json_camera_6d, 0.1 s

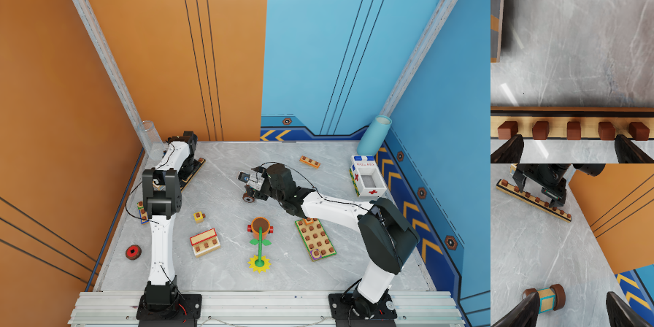R 21 56 874, -59 -24 77, 37 -93 0, 65. L -266 65 1045, -22 56 80, 44 -67 59, 89. Camera 871, -1 -65 -76
{"right": {"position": [0.021, 0.056, 0.874], "rotation": [-0.715, -0.287, -0.637, 0.372, -0.928, 0.001], "gripper": 0.065}, "left": {"position": [-0.266, 0.065, 1.045], "rotation": [-0.870, -0.484, 0.097, 0.441, -0.673, 0.593], "gripper": 0.089}}

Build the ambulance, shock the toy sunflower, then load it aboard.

{"right": {"position": [0.021, 0.057, 0.874], "rotation": [-0.716, -0.288, -0.636, 0.373, -0.928, 0.001], "gripper": 0.066}, "left": {"position": [-0.267, 0.063, 1.049], "rotation": [-0.870, -0.485, 0.088, 0.441, -0.686, 0.579], "gripper": 0.089}}
